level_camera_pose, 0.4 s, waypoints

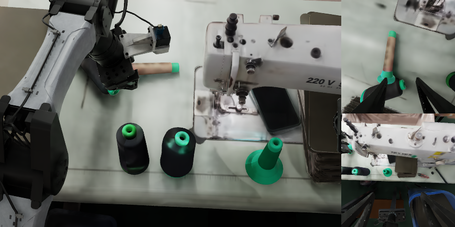R 272 531 273, 1 86 50, 100 -1 0, 95. L -84 776 514, 29 94 16, 27 8 -96, 60. Camera 849, 0 88 48, 100 0 0
R568633318501586550600499500095 L479694378529594516527508404060

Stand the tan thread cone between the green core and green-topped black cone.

L479691386529592527512525404059
